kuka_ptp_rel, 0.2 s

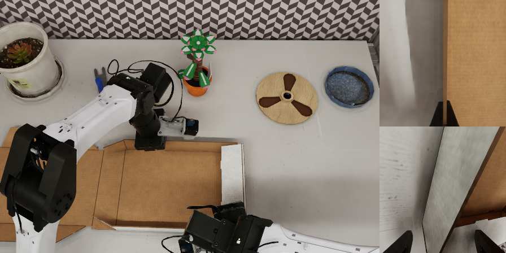R joints 67 85 46 -44 24 -38, 163 -97 47, 41 -5 -91, 89 24 39, 72. L joints -27 125 98 -59 11 63, 369 76 35, -4 -21 -98, -100 3 4, 3. Camera -1 -5 851, 46 1 -89, 1 -100 0

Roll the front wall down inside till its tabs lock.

R: PTP_REL {A1 -0.69, A2 0.04, A3 0.30, A4 -0.68, A5 -0.32, A6 -4.39}
R: GRIP(71.6)
L: GRIP(0.0)
